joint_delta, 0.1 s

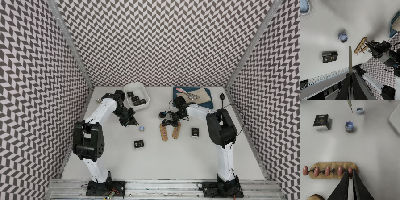R joints 24 125 87 -36 -42 -68, 372 -17 33, -10 69 -71, 99 13 -1, 10. L joints -8 104 85 -70 37 -39, 318 156 135, -9 -60 -79, 53 -70 47, 8. Camera -105 64 884, 63 1 -78, 1 -100 -1

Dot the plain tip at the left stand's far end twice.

R498513511495496499496 L499497499502501499492
